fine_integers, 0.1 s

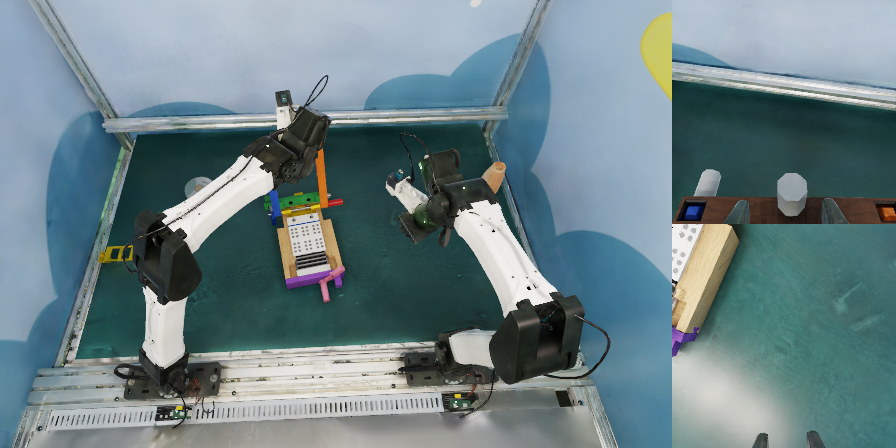R 271 -223 189, 35 24 -91, 57 -82 0, 18. L 465 37 282, 86 16 -48, 19 -98 1, 36. Camera -196 -40 946, 54 -3 -84, -5 -100 0
27072,-22295,18939,-28128,-8773,-6220,1816,46525,3651,28184,-26198,-2555,-15481,3612

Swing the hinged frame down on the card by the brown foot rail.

27071,-22294,18936,-28126,-8777,-6206,1757,47829,3573,26976,-26330,-2448,-15337,3527
